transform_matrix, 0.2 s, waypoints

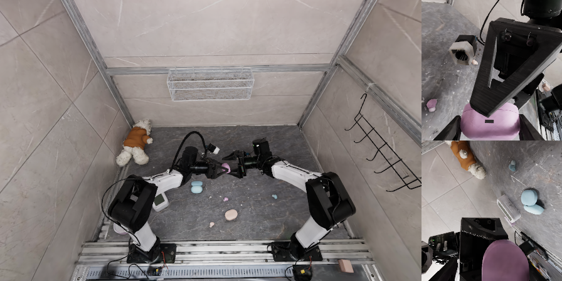R 333 -25 165, 8 94 -32, -53 -24 -81, 69. L 325 -9 157, 13 -95 -29, -78 -28 56, 58. Camera -92 46 875, 63 0 -77, -1 -100 -1
right matrix: 0.845 -0.530 0.078 0.333 -0.235 -0.235 0.943 -0.025 -0.481 -0.815 -0.323 0.165; gripper: 0.069
left matrix: 0.610 -0.781 0.131 0.325 -0.152 -0.278 -0.948 -0.009 0.778 0.559 -0.288 0.157; gripper: 0.058

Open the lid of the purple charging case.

right matrix: 0.863 -0.503 0.045 0.337 -0.221 -0.296 0.929 -0.022 -0.455 -0.812 -0.367 0.179
left matrix: 0.621 -0.780 0.076 0.324 -0.228 -0.272 -0.935 -0.010 0.750 0.563 -0.347 0.156; gripper: 0.045
